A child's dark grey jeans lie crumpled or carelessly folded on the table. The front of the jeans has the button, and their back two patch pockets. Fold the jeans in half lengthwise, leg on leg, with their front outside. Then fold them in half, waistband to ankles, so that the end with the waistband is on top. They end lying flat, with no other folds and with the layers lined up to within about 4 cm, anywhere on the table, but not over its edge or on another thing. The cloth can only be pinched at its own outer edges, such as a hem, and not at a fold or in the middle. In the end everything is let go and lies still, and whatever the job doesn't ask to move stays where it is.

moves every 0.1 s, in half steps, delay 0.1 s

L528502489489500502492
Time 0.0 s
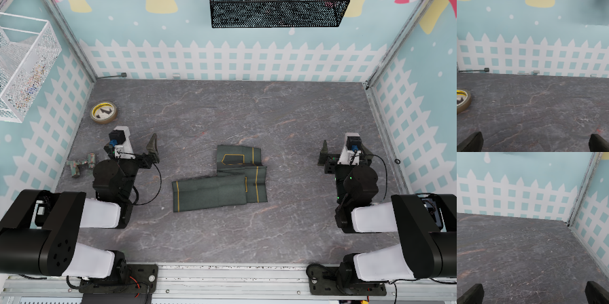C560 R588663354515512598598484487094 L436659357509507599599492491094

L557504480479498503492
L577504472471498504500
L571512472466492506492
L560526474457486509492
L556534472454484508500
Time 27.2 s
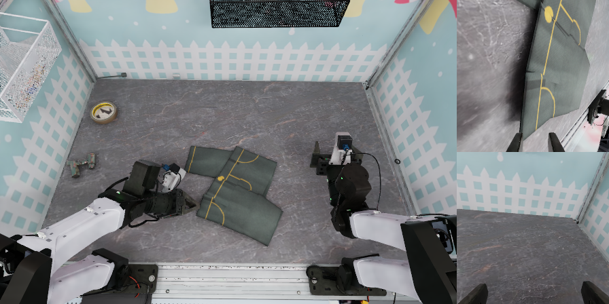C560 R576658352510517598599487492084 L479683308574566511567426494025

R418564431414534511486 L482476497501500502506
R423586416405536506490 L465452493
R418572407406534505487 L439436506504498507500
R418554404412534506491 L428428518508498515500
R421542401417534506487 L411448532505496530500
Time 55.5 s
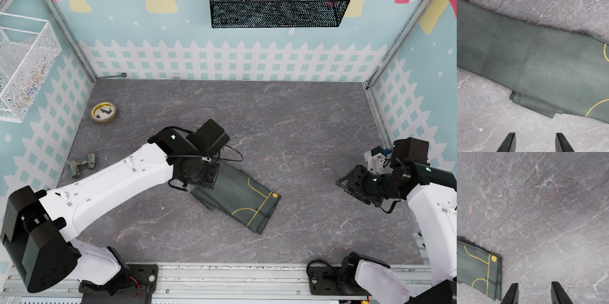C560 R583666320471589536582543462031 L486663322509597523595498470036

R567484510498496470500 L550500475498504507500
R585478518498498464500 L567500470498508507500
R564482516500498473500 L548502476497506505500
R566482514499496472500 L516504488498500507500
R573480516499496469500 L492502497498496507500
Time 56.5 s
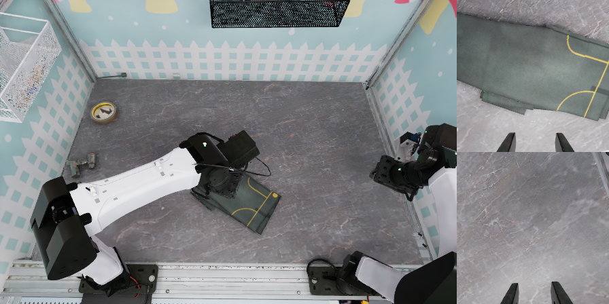C560 R606661324500593536592514463031 L498663317509597521594499465036

R547480520504498480500 L496502501
R540482518504498483500
R536484517504498486500
R533484516504498486500
R531484518502498487500
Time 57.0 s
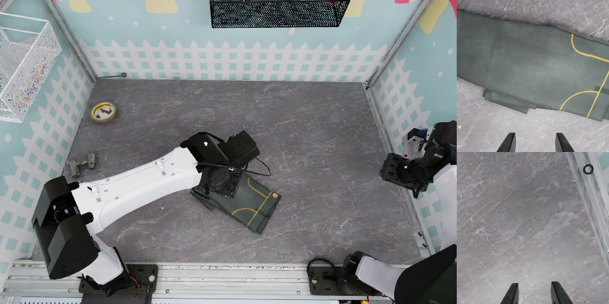C560 R613660326508593537593506465031 L498664317507598521594501466036

R530482516504498489500
R530482516504500489500
R525486513503500492500
R518488514502500493500
R513488512
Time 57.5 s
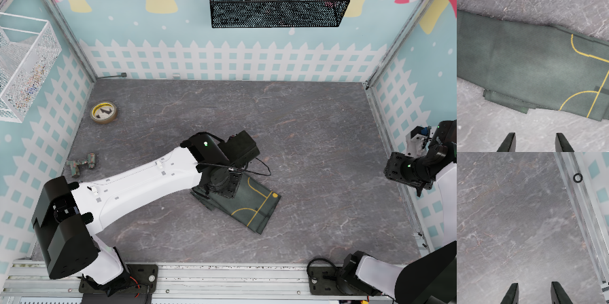C560 R615659327511592537594503466031 L498664317507598521594501466036

R513488512
R512488511
R511488512
R508490509
R507494505
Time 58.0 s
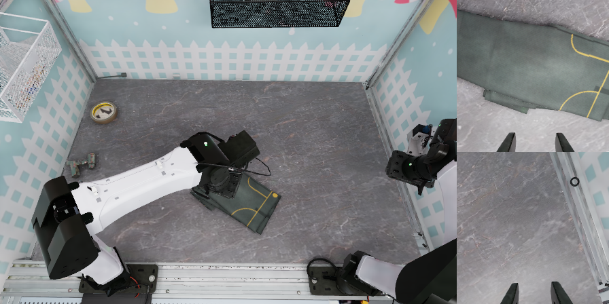C560 R616658328512592537594501466031 L498664317507598521594501466036

R504498502
hold
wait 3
L527514498496506501500
L554528492491510502500
L574540488488514505505
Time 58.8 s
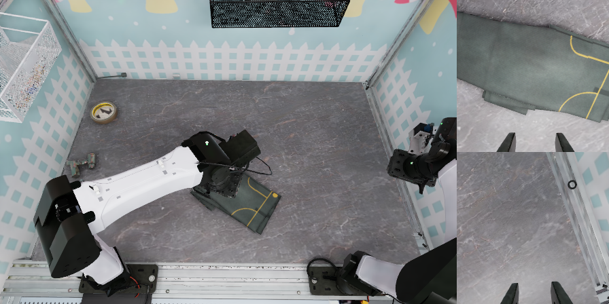C560 R617658328513592538594501466031 L499664318507598521594501466036

L557532480490512504500
L558528475489512502500
L562526477486512502500
L579534478484514503500
L554534474484512503500
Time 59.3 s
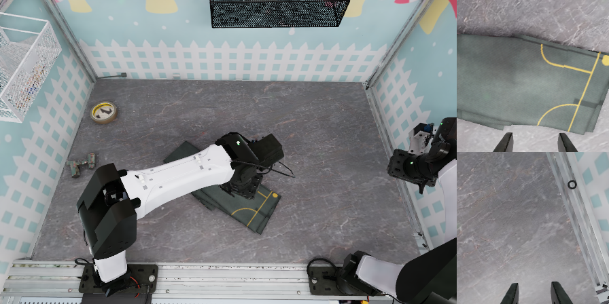C560 R617658328513592538594501465031 L513671319505599516591502459040

L549536468484514506500
L553532467483514507500
L570534471483516507500
L550534466484514506500
L532532464484514509500
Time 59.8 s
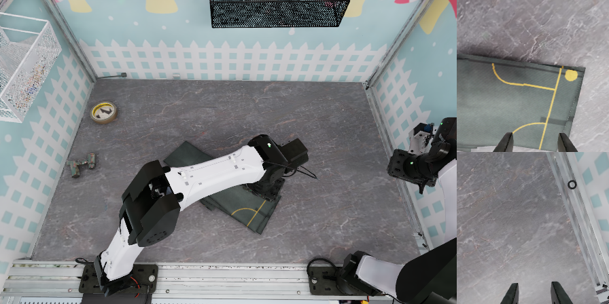C560 R617658328513592538594501465031 L527677318505599510589500454040

L522522467485512510500
L530518474487512506500
L525522470488512508500
L515524468487512509500
L512520468487510509500
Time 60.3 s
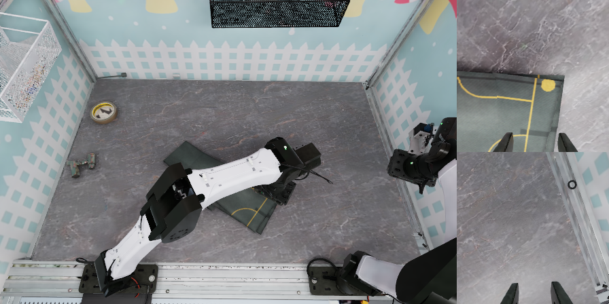C560 R617658328513592538594501465031 L534681316503600506587500450040

L510516472488510508500
L509514471488510508500
L508516472490510506500
L509516471490508506500
L503516470491508508500
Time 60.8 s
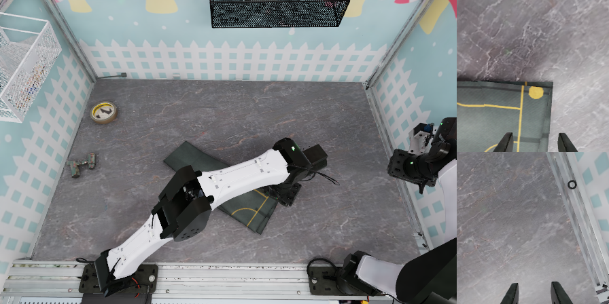C560 R617658328513592538594501465031 L537683316502600504585501448040

L500512473491506508500
L495510473492506507500
L493508474491506505500
L495508476493506504500
L495508476493506504500
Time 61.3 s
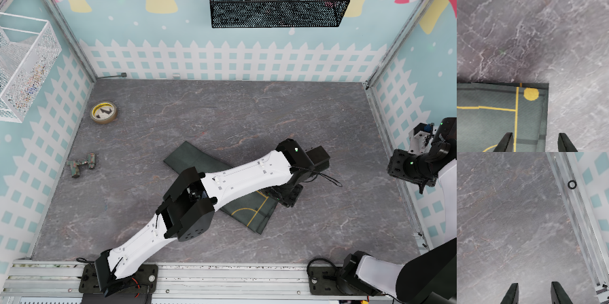C560 R617658328513592538594501465031 L538684316501600503585501447040

L494508478494504505500
L493506483494504505500
L493506492
L494506500
L497504503
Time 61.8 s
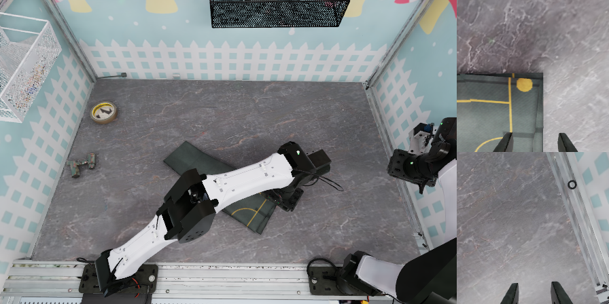C560 R617658328513592538594501465031 L537684312499600500583501445040

L497504503
L498504504
L500504503
L500502503
hold
hold
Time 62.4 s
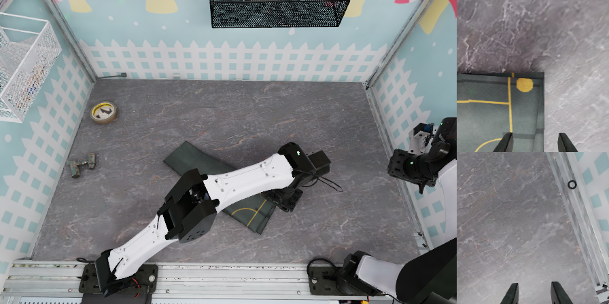C560 R617658328513592538594501465031 L537685312498600499583501444040

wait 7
L500510500
L499520498
L497528497
L500526497
L507512502505498493500
L510506505503498492500
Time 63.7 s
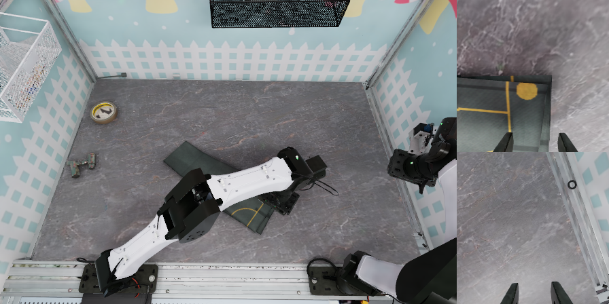C560 R617658328513592538594501465031 L535691311495600498583503444040

L510502505503498492500
L510500505503498492500
L508506503503500492500
L508506503505500493486
L508506503503500495486
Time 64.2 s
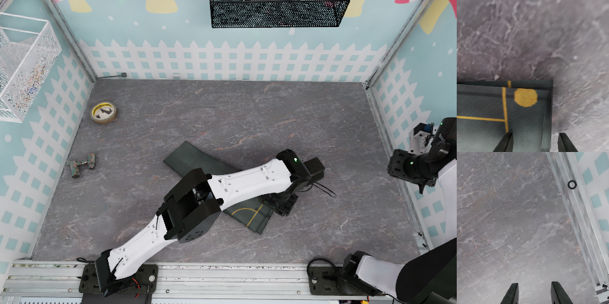C560 R617658328513592538594501465031 L535692311495600499583503444035

L510504502502498493492
L505506503
L505506503
L505506503
L505506503502498496490
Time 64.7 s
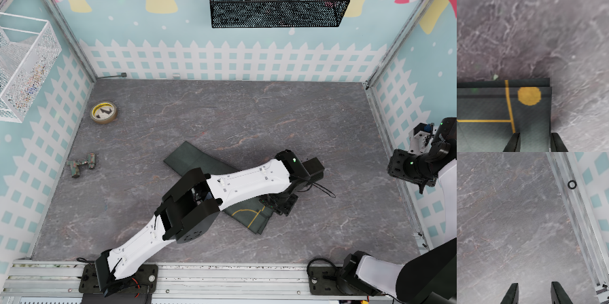C560 R617658328513592538594501465031 L535692311497600498583501444028

L505506503502500499490
L504506505502500499494
L501506504
L500506503
L500506503
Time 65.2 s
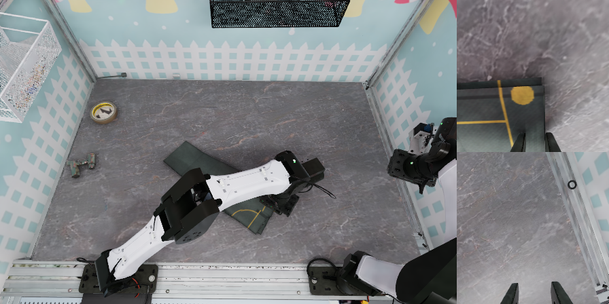C560 R617658328513592538594501465031 L536692311499600498583500444018

L500506503501500502494
L500506503501500502494
L500504503501500502495
L497506505
L495506504
L495504504
L495504504501498502487
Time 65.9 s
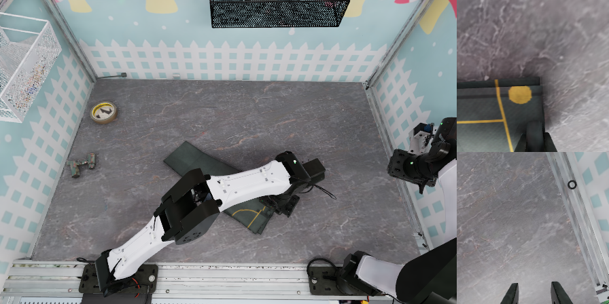C560 R617658328513592538594501465031 L537692310500600499583499444013

L495504504501498502487
L498504504501500502488
L498504504501500502489
L498504504501500502489
L498504504
L498504504
L498504501
L498504501
L498504501
L498504501
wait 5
L507460502491494489490
L515418502484488479490
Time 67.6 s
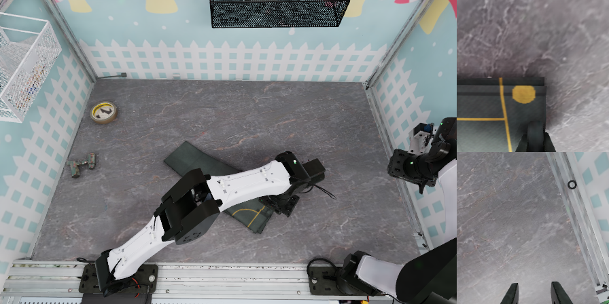C560 R617658328513592538594501465031 L537692311499600499583500444012

L522376504479484467490
L531338496474482459490
L534314478472484453490
L536296463472486447490
L534286457474488443490
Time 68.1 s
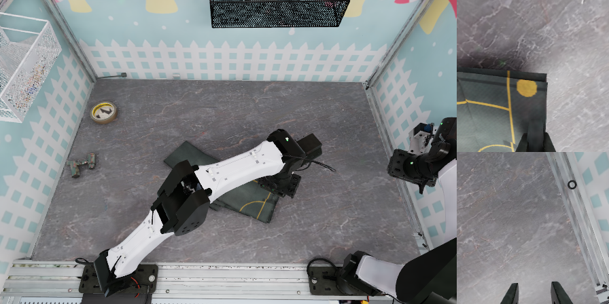C560 R617658328513592538594501465031 L540680319514599494588485455012

L533276455476488439490
L533270458476490433490
L532270461476490430490
L531272460478492426490
L535270458480494422490
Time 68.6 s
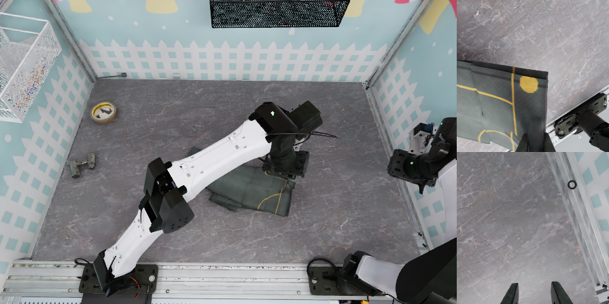C560 R617658328513592538594501465031 L546655320541590489585458469012

L538266459483498419490
L539264460486502417490
L539266460486506417490
L539258460489510414490
L537248460492512412490
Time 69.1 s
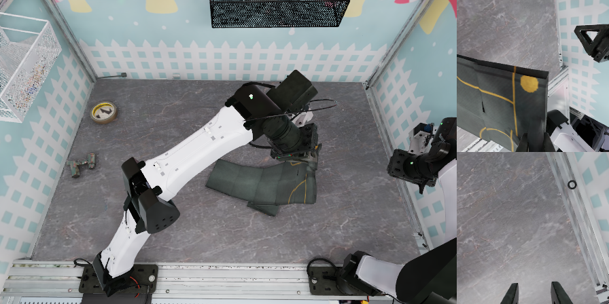C560 R617658328513592538594501465031 L554631322570570488568429481012

L534236457495514409490
L529228454498516406490
L524220452502518405490
L517216450505516403490
L512214450507516401490
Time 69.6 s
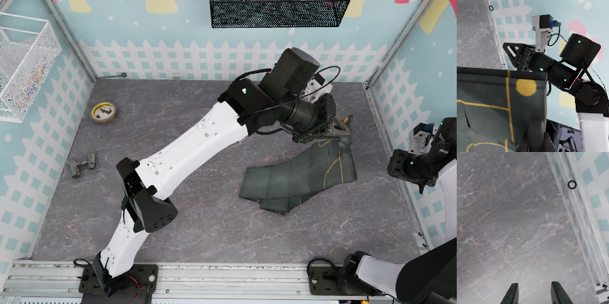C560 R617658328513592538594501465031 L565608326592537488536407489012

L508224448505512403490
L501234443505510405490
L488284441506512425490
L482336436509514447490
L476384436511514467490
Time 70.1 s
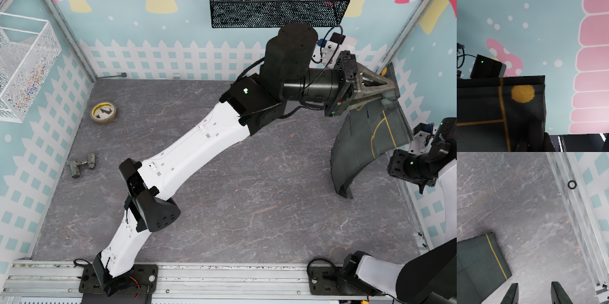C560 R617658328513592538594501465031 L571577328599493492492401492012

L474404440511514477490
L474412440513514481490
L473414439513514481490
L474426443512512484490
L477446456509510489490
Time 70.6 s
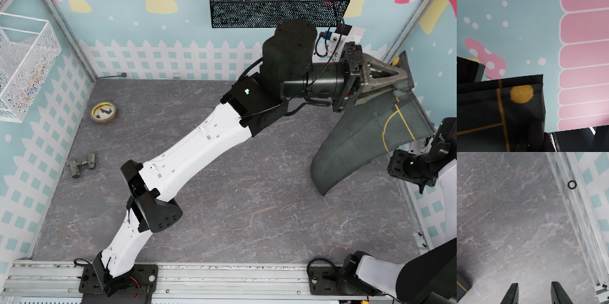C560 R617658328513592538594501465031 L571571326599487491486401491012

L475454469508508493490
L474460480506504495490
L481470487505502496490
L489488496
L498502504
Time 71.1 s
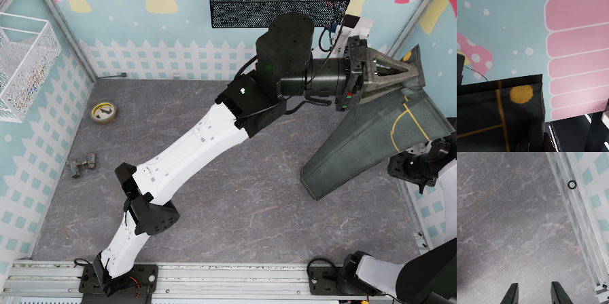C560 R617658328513592538594501465031 L568564320597483486481403488012

L505514509
L508516509
L508516509
L507514508
L507512508
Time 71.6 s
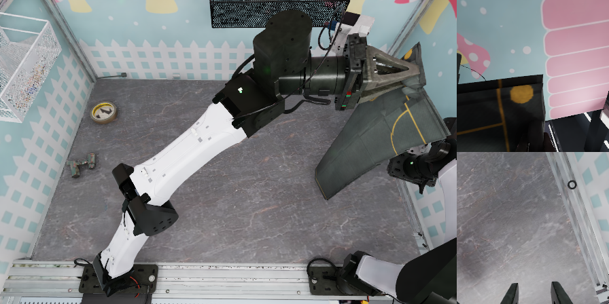C560 R617658328513592538594501465031 L567563320597483485481403488012

L507510505
L507510505
L508512506
L508512506
L507512505
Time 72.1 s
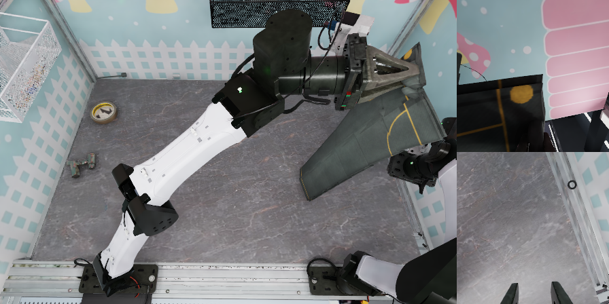C560 R617658328513592538594501465031 L567563320597483485481403488012

L507512505
L505510503
L505508503
L505508503
L501504502
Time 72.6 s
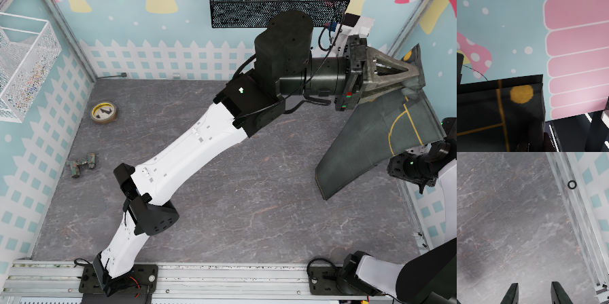C560 R617658328513592538594501465031 L568564320598483485482402488012

hold
L496494498
L497494497
L497494497
L496494498
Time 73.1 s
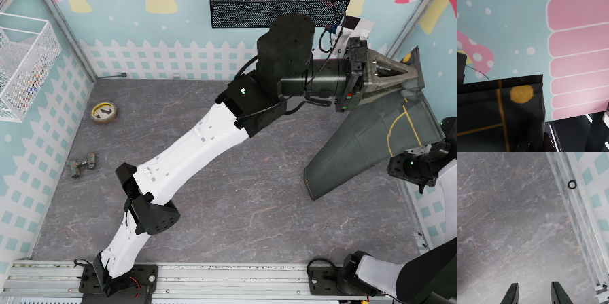C560 R617658328513592538594501465031 L569565321598484486482402488012

L496494498
L496496498
L497496497
L497496497
L496494498
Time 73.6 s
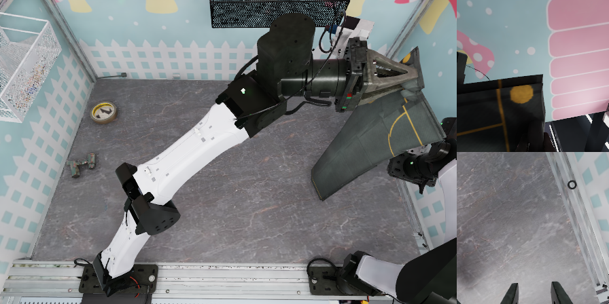C560 R617658328513592538594501465031 L569566321598484486482402488012

L496494498
L496494498
L497494497
L495492497
L495490497
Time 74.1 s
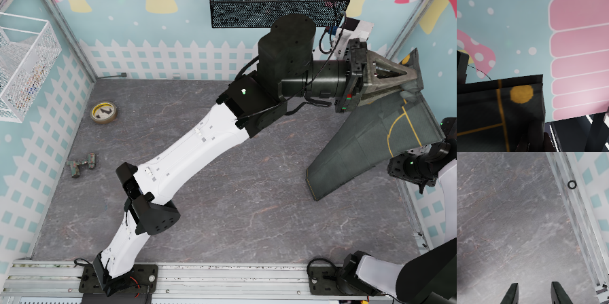C560 R617658328513592538594501465031 L569566321598485486483402489012

L495490497
L493486495
L493488495
L495488497
L497490497
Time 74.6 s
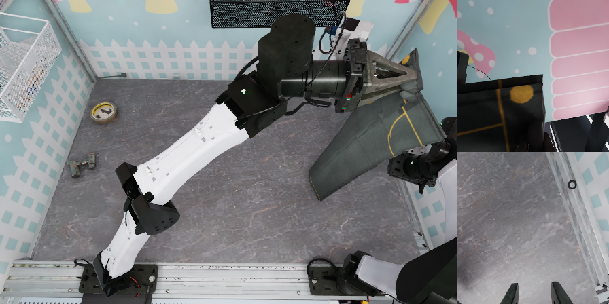C560 R617658328513592538594501465031 L569566321598484486483402488012

L499496498
hold
hold
hold
hold
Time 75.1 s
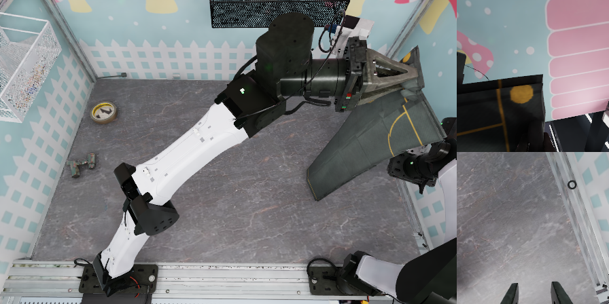C560 R617658328513592538594501465031 L568565321598484485482402488012

hold
hold
hold
hold
hold
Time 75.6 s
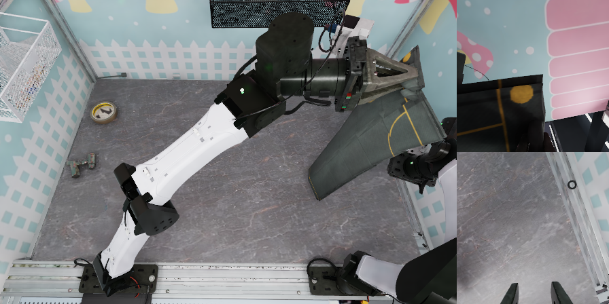C560 R617658328513592538594501465031 L568565320598484485482402488012

hold
hold
hold
hold
hold
